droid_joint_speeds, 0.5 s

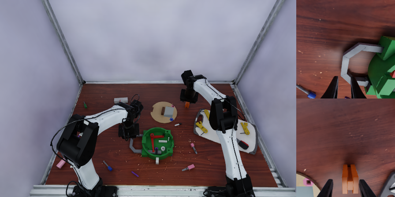R joints 14 142 127 -61 7 28, 529 -179 49, 26 -4 -96, -24 -97 -2, 39. L joints -29 98 65 -56 0 -34, 262 161 63, 1 0 -100, 9 -100 0, 22. Camera -155 47 862, 66 2 -75, 1 -100 -2

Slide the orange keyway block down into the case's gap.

[0.00, 0.00, 0.01, -0.01, 0.01, 0.01, 0.59, 0.00, 0.00, 0.00, 0.00, 0.00, 0.00, 0.77]
